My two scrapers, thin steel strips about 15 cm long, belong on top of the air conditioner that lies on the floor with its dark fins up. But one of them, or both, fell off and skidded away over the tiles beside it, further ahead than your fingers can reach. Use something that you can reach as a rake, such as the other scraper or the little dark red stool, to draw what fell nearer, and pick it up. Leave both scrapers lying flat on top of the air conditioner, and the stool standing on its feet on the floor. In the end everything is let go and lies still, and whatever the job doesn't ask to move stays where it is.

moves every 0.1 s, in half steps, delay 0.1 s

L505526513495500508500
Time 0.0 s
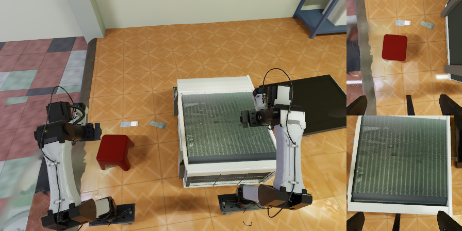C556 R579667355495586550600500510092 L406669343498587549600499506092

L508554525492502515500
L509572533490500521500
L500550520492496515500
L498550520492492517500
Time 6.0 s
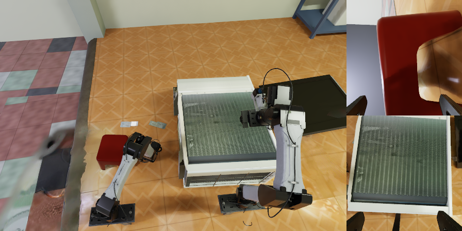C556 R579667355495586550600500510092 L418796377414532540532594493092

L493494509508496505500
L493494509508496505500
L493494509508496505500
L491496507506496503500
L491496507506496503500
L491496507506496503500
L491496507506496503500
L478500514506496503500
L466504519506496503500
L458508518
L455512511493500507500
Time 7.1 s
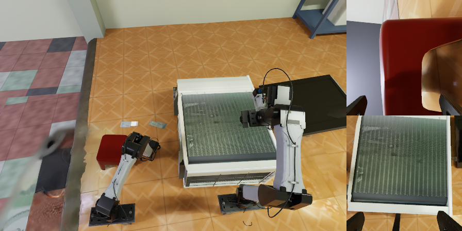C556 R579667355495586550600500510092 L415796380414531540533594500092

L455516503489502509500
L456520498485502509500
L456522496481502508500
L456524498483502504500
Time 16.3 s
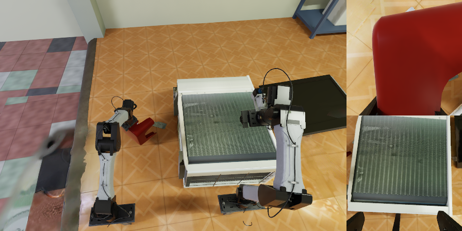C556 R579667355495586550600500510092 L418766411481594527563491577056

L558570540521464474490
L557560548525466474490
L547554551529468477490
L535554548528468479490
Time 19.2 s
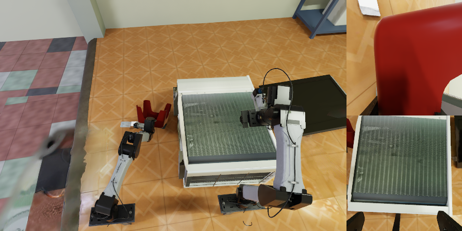C556 R579667355495586550600500510092 L447797434490560579513422561055

L495524413476502504490
L494522405474502503490
L495524413478502504490
L495522411475504506490
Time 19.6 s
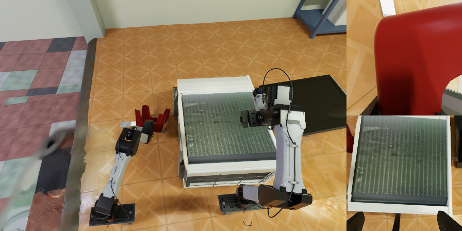C556 R579667355495586550600500510092 L445794424489567574514428568054

L494520401473504505490
L495522411476504504490
L495520409475504506490
L492520401473504505490
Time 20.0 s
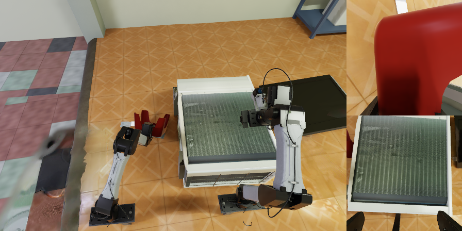C556 R579667355495586550600500510092 L444793413488572568516434573054

L493520409476502504490
L494522405478504504490
L492522397479504504490
L493524407481504504490
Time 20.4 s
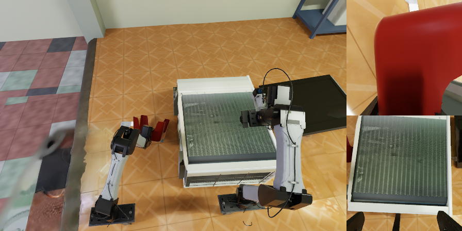C556 R579667355495586550600500510092 L443791402488577563517440578054

L492528405485504505490
L490528396488504503490
L489528406488504503490
L489528406485504505490
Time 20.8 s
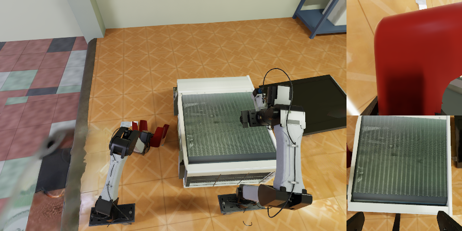C556 R579667355495586550600500510092 L442790392488578561518441579054

L488528400487502505490
L485528388487502505490
L483528388487502505490
L481526388487502505490
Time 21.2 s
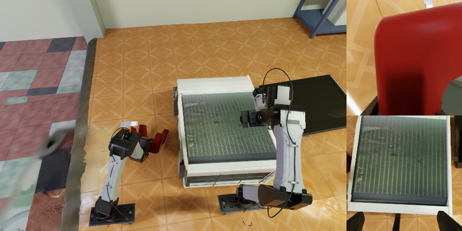C556 R579667355495586550600500510092 L442790380489578561519441578054

L481524388487502505490
L481524391487502505490
L480522397487500505490
L480522401487500505490
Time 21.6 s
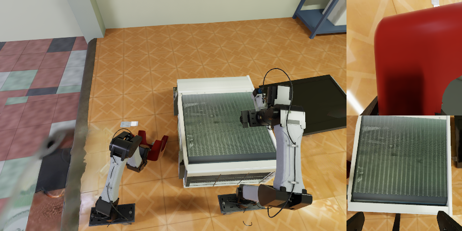C556 R579667355495586550600500510092 L440790368490578561520441578054

L480518403489500505490
L485490432489500505490
L488464461489500505490
L484440496494498503490
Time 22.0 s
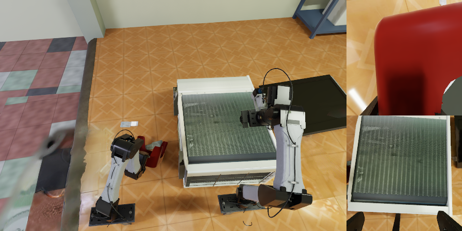C556 R579667355495586550600500510092 L439789357490580558521444580054

L483428524
L468440541504498500490
L445460547
L446478541500500504490
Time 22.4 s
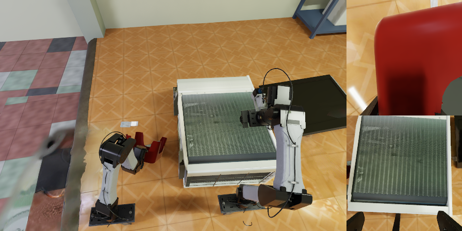C556 R579667355495586550600500510092 L437778362490580558518444581054

L449478547502502504490
L456472556504504504490
L458470558504506502490
L453468564506504503490
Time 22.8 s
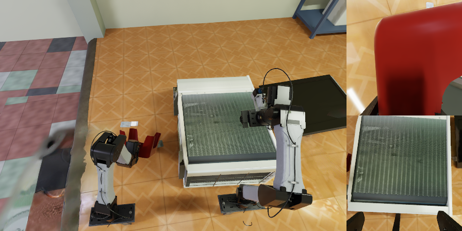C556 R579667355495586550600500510092 L428775369487581558516444581054

L451468565506506503490
L456470560504506502490
L460468556506506503490
L466470553506506503490
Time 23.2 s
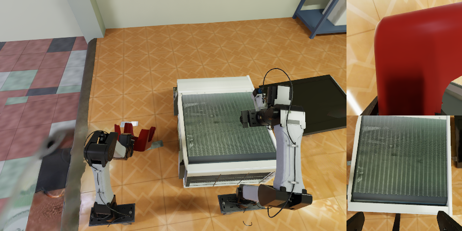C556 R579667355495586550600500510092 L420771377486580559515443581054

L471472549506506503490
L473474544506504501490
L476478538504504500490
L483482528
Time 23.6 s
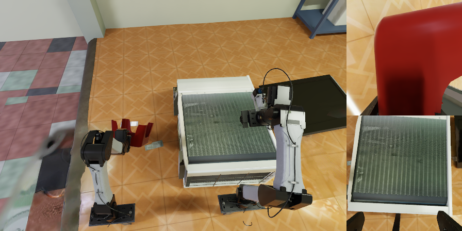C556 R579667355495586550600500510092 L415768383486579560515442580054

L490492519504504502490
L495500512504506502490
L495508508504504502490
L496514504
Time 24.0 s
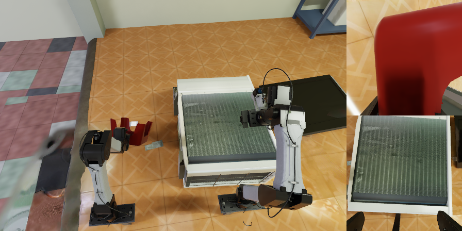C556 R579667355495586550600500510092 L414767385487578561515441579054

L494524495
L493532489
L493536485494504501490
L494538481492504501490
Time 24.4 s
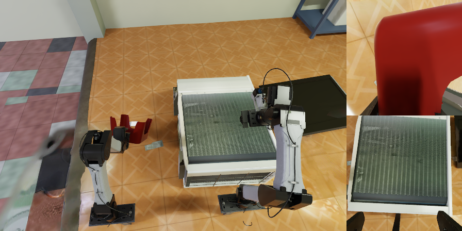C556 R579667355495586550600500510092 L414765387487575564515438577054

L494540479490504501490
L494538479490502501490
L494538479490502501490
L494538479490502501490
L494538479490502501490
L494538479490502501490
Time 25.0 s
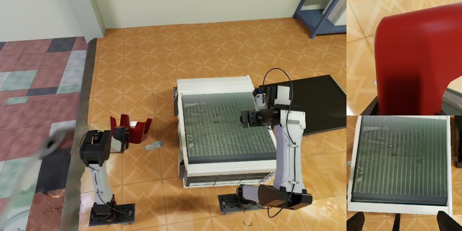C556 R579667355495586550600500510092 L414765387487576564515438577054

L496532483492502501490
L497518490
L501508494
L500504496
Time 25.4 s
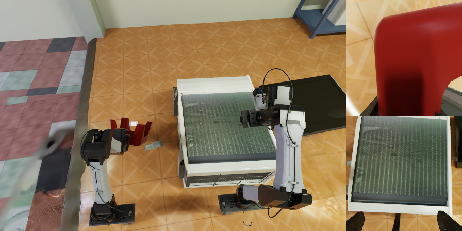C556 R579667355495586550600500510092 L413769386487578561516441579054

L500504496
L500504496
L500504496
L500504496
L500504496
L501504494
L500504496
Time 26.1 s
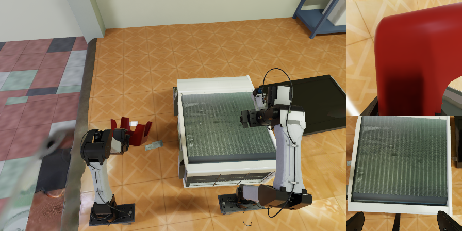C556 R579667355495586550600500510092 L413769386487578562516440579054

L500504496
L500504498
hold
L490518521488498501490
L479534544476498500490
L478526554480496500490
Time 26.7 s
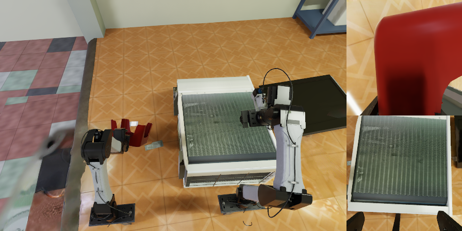C556 R579667355495586550600500510092 L413772385487582556516446583054

L476508578492494501490
L477502592494492501490
L477504584494492501490
L473504584500488502490
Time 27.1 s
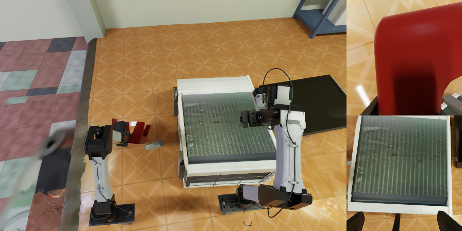C556 R579667355495586550600500510092 L410778394486588545514457589054

L471502588506484503490
L470502595510482501490
L470500597516480502490
L470498599522480502490
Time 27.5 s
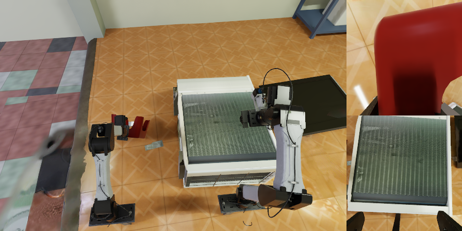C556 R579667355495586550600500510092 L407782406485588544510457590054

L470498597524480502490
L476494574520484502490
L474492576524484502490
L473492588528486505490
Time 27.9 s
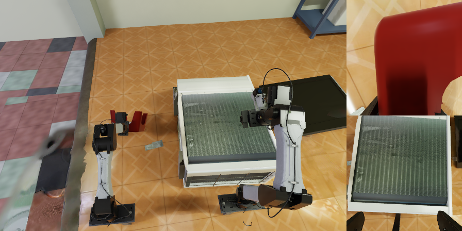C556 R579667355495586550600500510092 L404785418482584551505449586054

L470494601534486505490
L476488574526488505490
L475490572528488503490
L474494582534488503490
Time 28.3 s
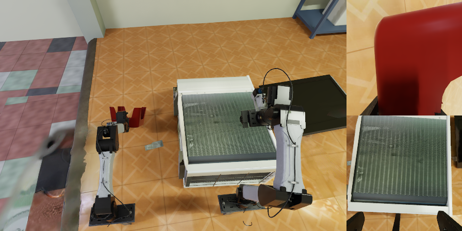C556 R579667355495586550600500510092 L401789429479577560504439579054

L474488576532488503490
L479510548522490502490
L484526535516490502490
L487530529512492501490
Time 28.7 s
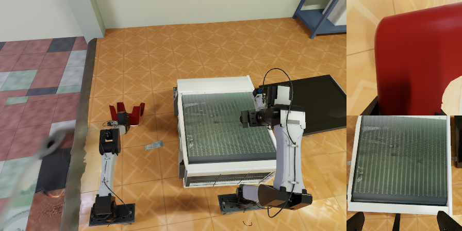C556 R579667355495586550600500510092 L399794437477569569503430571054

L490530519508492499490
L493540507502494498490
L494552499500494498490
L495548491496494500490
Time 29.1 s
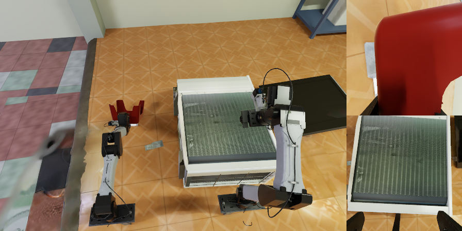C556 R579667355495586550600500510092 L398796442476563573503425566054

L496544483492494499490
L498540480490496499490
L498540478490496499490
L499536452484494498490
